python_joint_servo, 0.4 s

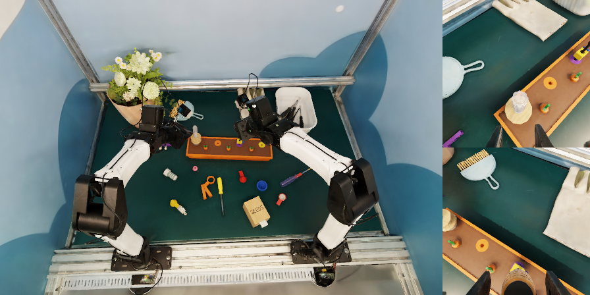R joints 31 102 82 -25 1 3, 432 -58 184, 61 32 -72, 45 -89 -1, 52. L joints -9 96 66 -15 27 24, 426 152 159, 53 -55 -64, -71 -70 1, 28. Camera -88 44 935, 49 -2 -87, -3 -100 1
right.servo_j([0.537, 1.789, 1.427, -0.434, 0.022, 0.058])
right.gripper.move(0.052)
left.servo_j([-0.162, 1.684, 1.147, -0.253, 0.477, 0.414])
left.gripper.move(0.028)

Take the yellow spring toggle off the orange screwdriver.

right.servo_j([0.537, 1.800, 1.431, -0.436, 0.022, 0.052])
right.gripper.move(0.053)
left.gripper.move(0.029)
